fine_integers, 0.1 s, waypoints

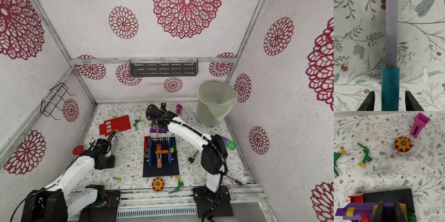R 373 -49 206, 61 -5 -79, -8 -100 0, 14. L 181 292 44, 18 1 -98, 9 -100 1, 38. Camera -116 -46 884, 65 -3 -76, -4 -100 0
37315,-4877,20633,29479,-1213,10060,1380,18077,29173,4439,-31220,-1408,-2873,3838

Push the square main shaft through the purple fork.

37379,-4862,20728,29547,-1243,9908,0,18551,29166,4002,-31276,-1414,-3078,3870
